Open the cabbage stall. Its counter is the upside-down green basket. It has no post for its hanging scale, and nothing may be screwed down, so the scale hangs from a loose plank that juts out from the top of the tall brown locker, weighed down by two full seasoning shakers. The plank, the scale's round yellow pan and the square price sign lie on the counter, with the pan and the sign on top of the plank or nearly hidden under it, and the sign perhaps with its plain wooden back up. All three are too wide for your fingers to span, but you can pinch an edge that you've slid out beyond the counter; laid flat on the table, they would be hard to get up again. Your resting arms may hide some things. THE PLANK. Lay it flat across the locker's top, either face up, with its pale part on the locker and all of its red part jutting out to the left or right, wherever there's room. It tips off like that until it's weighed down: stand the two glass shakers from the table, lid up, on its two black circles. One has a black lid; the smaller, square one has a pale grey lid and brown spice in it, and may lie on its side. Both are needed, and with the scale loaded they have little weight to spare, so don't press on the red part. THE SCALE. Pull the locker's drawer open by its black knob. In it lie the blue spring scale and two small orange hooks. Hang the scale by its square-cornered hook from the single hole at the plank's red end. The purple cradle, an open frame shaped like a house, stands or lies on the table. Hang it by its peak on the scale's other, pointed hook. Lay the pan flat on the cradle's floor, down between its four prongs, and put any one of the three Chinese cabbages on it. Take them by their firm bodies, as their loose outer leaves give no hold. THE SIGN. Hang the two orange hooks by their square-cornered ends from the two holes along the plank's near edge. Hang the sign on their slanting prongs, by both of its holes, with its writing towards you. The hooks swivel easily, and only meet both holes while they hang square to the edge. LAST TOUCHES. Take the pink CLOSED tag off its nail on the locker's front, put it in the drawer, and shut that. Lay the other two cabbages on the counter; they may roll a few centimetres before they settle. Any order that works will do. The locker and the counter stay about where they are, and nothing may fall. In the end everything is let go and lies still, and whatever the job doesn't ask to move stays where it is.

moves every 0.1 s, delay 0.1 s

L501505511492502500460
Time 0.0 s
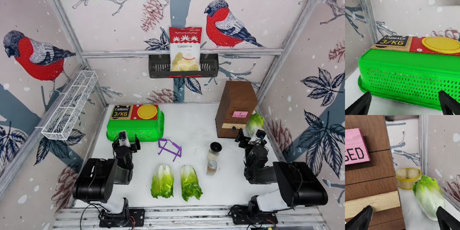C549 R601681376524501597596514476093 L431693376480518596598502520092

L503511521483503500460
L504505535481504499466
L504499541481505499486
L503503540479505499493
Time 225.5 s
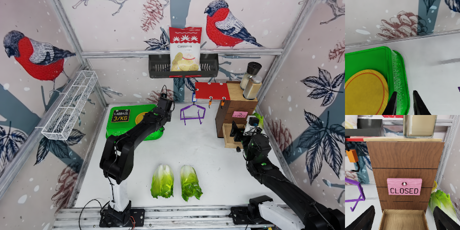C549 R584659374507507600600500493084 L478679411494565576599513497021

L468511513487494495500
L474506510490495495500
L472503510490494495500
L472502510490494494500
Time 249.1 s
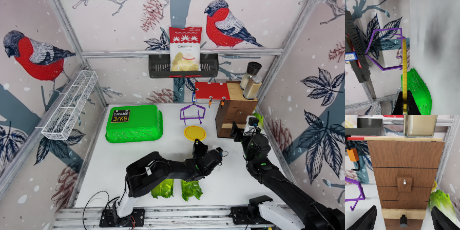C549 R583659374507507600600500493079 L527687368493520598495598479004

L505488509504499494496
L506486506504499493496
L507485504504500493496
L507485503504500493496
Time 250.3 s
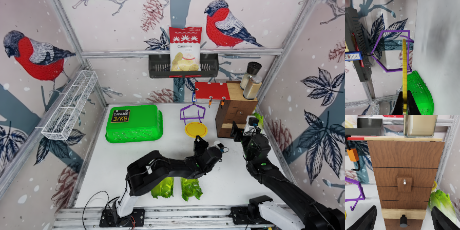C549 R583659374507507600600500493079 L529684370494517598502599483004

L498502499
L498502499
L498502499
L499502499
L499502499
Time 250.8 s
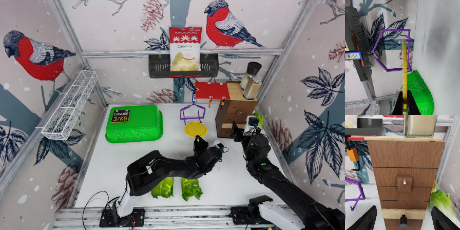C549 R583659374507507600600500493079 L529684370493517598501599483004

L499502499
L499502500
L500501507500501500496
L501499514501502500496
L501499521
L501497525
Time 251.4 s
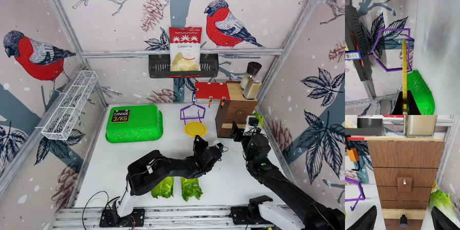C549 R583659374507507600600500493079 L527685374491516598500599484004

L503495528501503499496
L506493529501504498496
L507492529501504497496
L507493529501504498496
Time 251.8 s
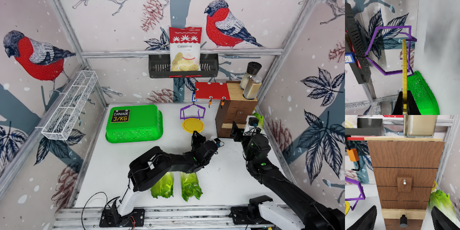C549 R583659374507507600600500493079 L526685381491516598499599484004

L506494529500504498496
L506494530500504498496
L505494529501504498496
L505495528501504498496
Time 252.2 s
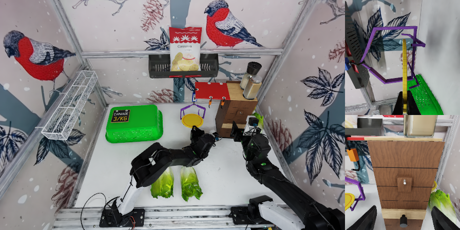C549 R583659374507507600600500493079 L526685390490516598500599484004

L505496523501504499496
L506496519501504498496
L506494517501504498496
L506493517501503497496
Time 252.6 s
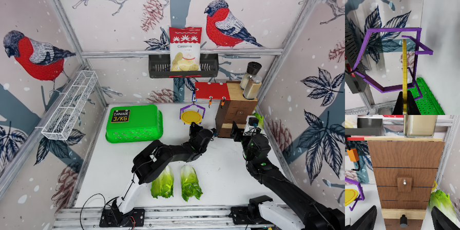C549 R583659374507507600600500493079 L525686396490517598499599483004

L506493513501503497496
L505494509501503498496
L506499505501503498496
L506503504501503498496
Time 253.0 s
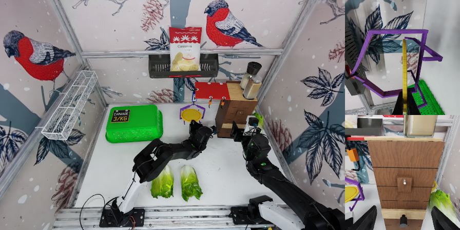C549 R583659374507507600600500493079 L525685398490516598501599484004

L506507504501503498496
L506507503501503498496
L505505503502503498496
L504504502501503498496
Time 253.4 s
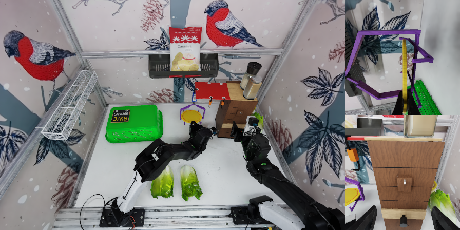C549 R583659374507507600600500493079 L526689399490516598501599484004

L504505502501503498496
L503507501500503499496
L503509501
L502508501
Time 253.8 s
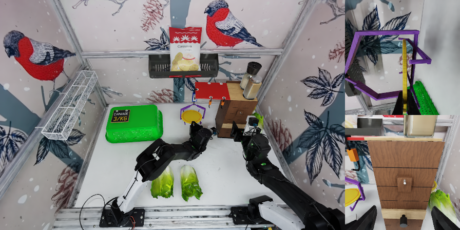C549 R583659374507507600600500493079 L526690399491515598501599485004

L502506501
L502504501
L502504501
L502504501
L502504501
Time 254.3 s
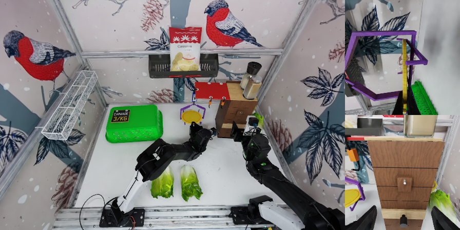C549 R583659374507507600600500493079 L526690399491515598501599485004

L502504501
L501502501
hold
hold
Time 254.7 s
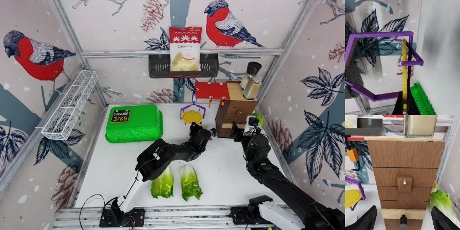C549 R583659374507507600600500493079 L527691399493516599502599484004

hold
hold
L500501500500500500536
L500501500500500500536
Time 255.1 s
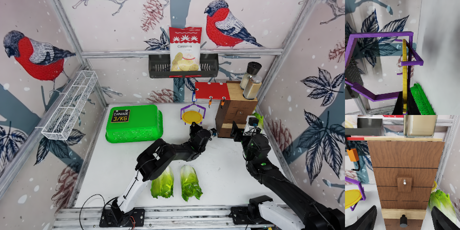C549 R583659374507507600600500493079 L527691399494516599502599484027

L500504500500500500524
L500507500
L501509497
L502509494
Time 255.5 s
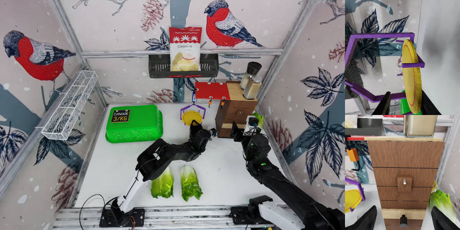C549 R583659374507507600600500493079 L527692399494515599502599485039

L502506487500499500500
L501502481
L502499472
L504493464501499498500
